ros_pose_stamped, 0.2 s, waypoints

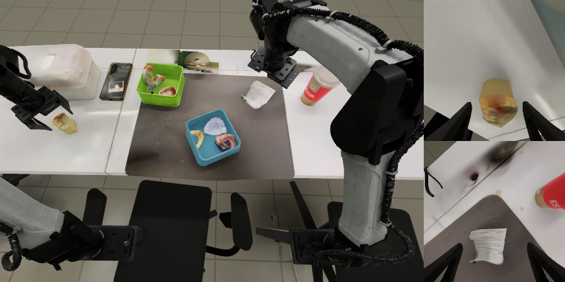R 491 -185 90, 29 -27 -92, -64 -77 2, 94. L 344 497 44, -2 -1 -100, 81 -59 -1, 72. Camera 59 8 546, 40 0 -92, 2 -100 1
right_pose: {position: {x: 0.4914, y: -0.1851, z: 0.0903}, orientation: {x: 0.921, y: -0.334, z: 0.185, w: 0.078}}
right_gripper: {position: 0.0937}
left_pose: {position: {x: 0.3439, y: 0.4967, z: 0.0436}, orientation: {x: -0.890, y: -0.455, z: 0.010, w: 0.002}}
left_gripper: {position: 0.0720}

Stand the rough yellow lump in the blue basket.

right_pose: {position: {x: 0.4914, y: -0.1852, z: 0.0902}, orientation: {x: 0.921, y: -0.334, z: 0.185, w: 0.078}}
right_gripper: {position: 0.0940}
left_pose: {position: {x: 0.3436, y: 0.4949, z: 0.0367}, orientation: {x: -0.890, y: -0.455, z: 0.007, w: 0.000}}
left_gripper: {position: 0.0666}
